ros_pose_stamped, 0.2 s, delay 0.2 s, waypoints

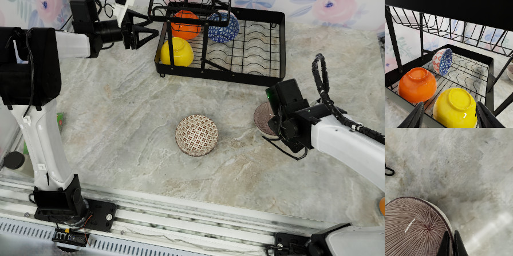R 296 -219 64, 41 -22 -88, -67 -73 -13, 6. L 533 213 145, 45 -88 -13, -87 -47 16, 63. Camera -39 -8 718, 42 7 -91, 16 -99 0
right_pose: {position: {x: 0.2964, y: -0.2191, z: 0.0639}, orientation: {x: 0.900, y: -0.364, z: 0.239, w: 0.024}}
right_gripper: {position: 0.0064}
left_pose: {position: {x: 0.5329, y: 0.2127, z: 0.1446}, orientation: {x: 0.670, y: -0.341, z: 0.533, w: 0.388}}
left_gripper: {position: 0.0632}

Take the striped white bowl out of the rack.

right_pose: {position: {x: 0.3037, y: -0.2060, z: 0.0658}, orientation: {x: 0.891, y: -0.375, z: 0.257, w: -0.022}}
right_gripper: {position: 0.0000}
left_pose: {position: {x: 0.5327, y: 0.2124, z: 0.1453}, orientation: {x: 0.671, y: -0.338, z: 0.535, w: 0.388}}
left_gripper: {position: 0.0650}
